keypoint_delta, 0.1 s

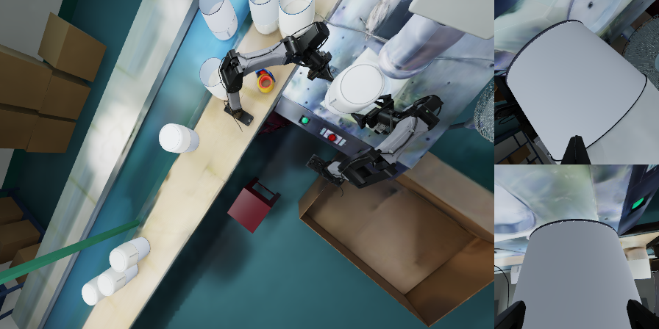R 280 832 220, -53 63 56, -76 -8 -64, 92. L 147 799 348, 70 49 -51, 70 -63 34, 0. Camera 982, -28 96 -4, 96 28 0

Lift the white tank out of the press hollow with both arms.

R486488504487473517493486509 L485489492494492486493493487
